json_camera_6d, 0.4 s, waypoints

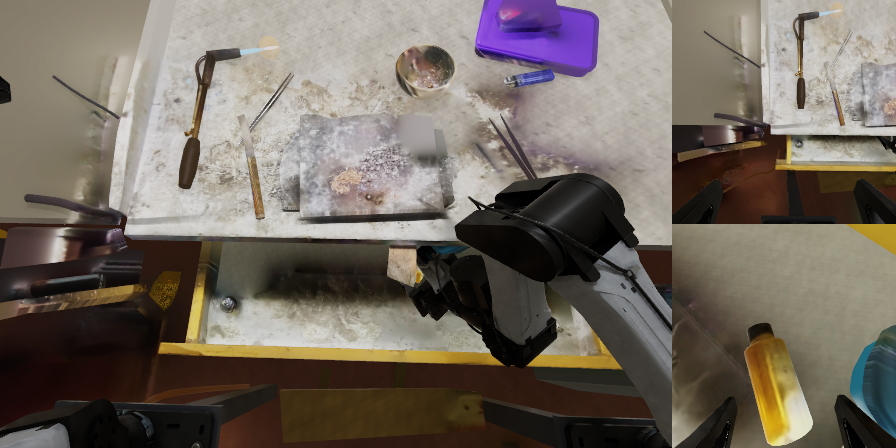R 168 101 733, -43 -25 87, 75 -64 19, 73. L -291 -95 257, 3 -11 99, 100 0 -3, 95. Camera 514, -2 -36 -93
{"right": {"position": [0.168, 0.101, 0.733], "rotation": [-0.506, -0.731, -0.458, 0.747, -0.637, 0.190], "gripper": 0.073}, "left": {"position": [-0.291, -0.095, 0.257], "rotation": [-0.002, -0.994, -0.109, 0.999, 0.002, -0.033], "gripper": 0.095}}

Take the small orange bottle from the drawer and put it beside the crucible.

{"right": {"position": [0.168, 0.101, 0.733], "rotation": [-0.506, -0.731, -0.458, 0.746, -0.637, 0.192], "gripper": 0.068}, "left": {"position": [-0.291, -0.095, 0.257], "rotation": [-0.002, -0.994, -0.109, 0.999, 0.002, -0.033], "gripper": 0.095}}
